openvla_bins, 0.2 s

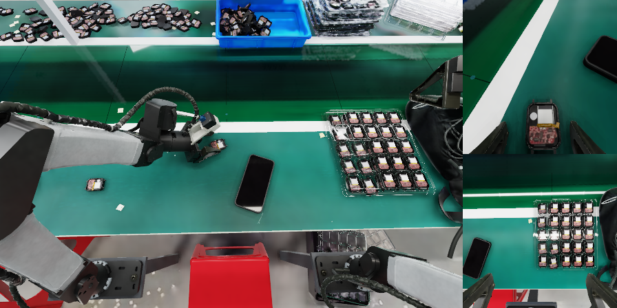R 348 -95 320, -3 -6 100, 100 1 3, 93. L -55 -36 605, 76 -2 64, 34 86 -38, 64. Camera 562, 1 -41 -91

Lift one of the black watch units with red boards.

128 128 128 128 128 128 255 128 128 128 128 128 128 173
